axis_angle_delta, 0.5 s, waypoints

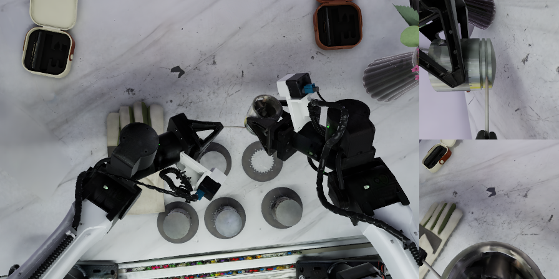R 356 -106 169, 47 66 -58, 53 -74 -41, 59. L 329 -14 166, 38 -84 -38, -44 20 -87, 2. Camera 274 12 865, 5 -2 -100, -1 -100 2

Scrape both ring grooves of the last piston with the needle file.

right position: -0.5 0.1 0.6; rotation: -0.39 0.16 -0.91 12.6; gripper: 1.8
left position: -0.9 0.7 -0.2; rotation: 0.47 0.06 0.88 11.6; gripper: 0.0
